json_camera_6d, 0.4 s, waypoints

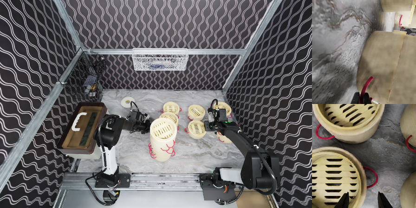R 360 150 901, -2 14 99, 100 -4 3, 37. L -9 184 958, 88 23 42, 47 -60 -65, 6. Camera 895, 0 -62 -79
{"right": {"position": [0.360, 0.150, 0.901], "rotation": [-0.045, -0.990, 0.136, 0.999, -0.041, 0.026], "gripper": 0.037}, "left": {"position": [-0.009, 0.184, 0.958], "rotation": [-0.102, -0.766, 0.634, 0.472, -0.599, -0.647], "gripper": 0.006}}

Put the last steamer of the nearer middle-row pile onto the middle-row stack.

{"right": {"position": [0.358, 0.164, 0.949], "rotation": [-0.060, -0.991, 0.122, 0.998, -0.055, 0.043], "gripper": 0.040}, "left": {"position": [-0.009, 0.184, 0.958], "rotation": [-0.102, -0.767, 0.634, 0.472, -0.598, -0.647], "gripper": 0.005}}
